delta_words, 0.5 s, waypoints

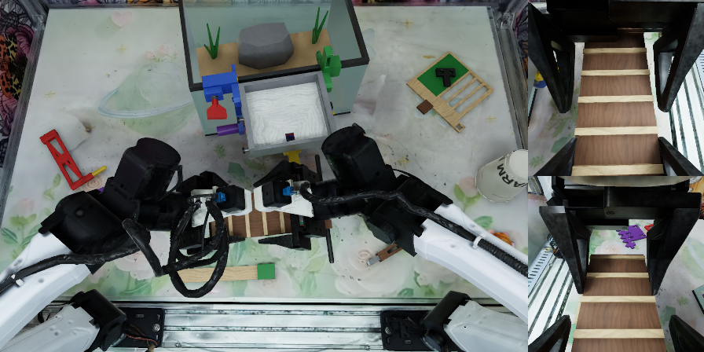R -9 656 179, -87 49 -3, -9 -8 99, 89. L -57 660 173, 77 63 10, 8 7 -99, 72. Camera 844, -1 94 34, 100 2 0

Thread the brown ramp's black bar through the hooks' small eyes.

R left 2 down 6 near 1 tipnear 1 ccw 1 tipleft 1 close 1 L right 1 up 2 near 1 cw 1 tipright 1 close 41
